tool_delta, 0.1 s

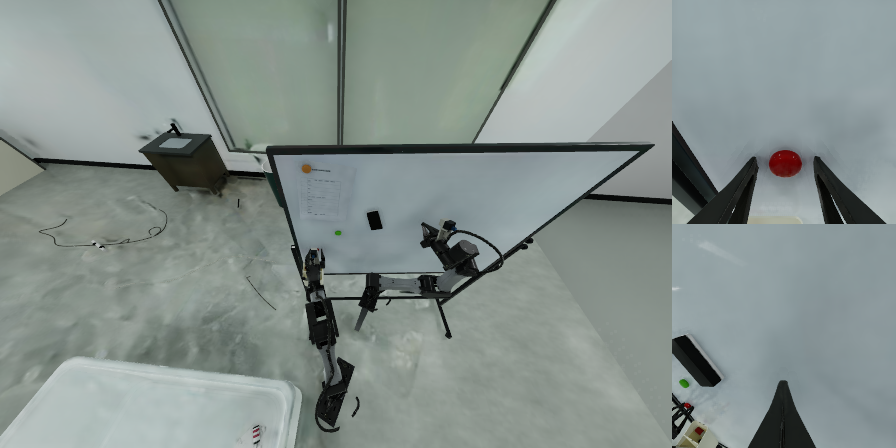R 376 638 517, -32 -9 94, 93 17 34, 0. L -111 896 546, -2 0 100, 100 1 2, 59. Camera 2046, 0 77 64, 100 0 0

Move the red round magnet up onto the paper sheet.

R500500500500500500501 L498501501500499499460
